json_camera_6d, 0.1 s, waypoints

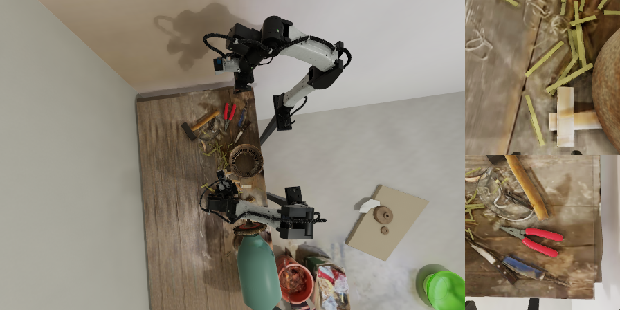R 7 -296 706, -43 18 89, -12 -98 14, 94. L -42 130 903, -16 -49 86, 95 -31 0, 32. Camera 960, 0 -14 -99
{"right": {"position": [0.007, -0.296, 0.706], "rotation": [-0.896, 0.043, -0.441, -0.117, -0.983, 0.142], "gripper": 0.094}, "left": {"position": [-0.042, 0.130, 0.903], "rotation": [-0.267, -0.812, -0.519, 0.950, -0.312, 0.001], "gripper": 0.032}}

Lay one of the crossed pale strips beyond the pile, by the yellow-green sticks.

{"right": {"position": [0.007, -0.296, 0.706], "rotation": [-0.896, 0.043, -0.441, -0.117, -0.983, 0.142], "gripper": 0.094}, "left": {"position": [-0.034, 0.121, 0.916], "rotation": [-0.260, -0.825, -0.501, 0.959, -0.283, -0.032], "gripper": 0.032}}
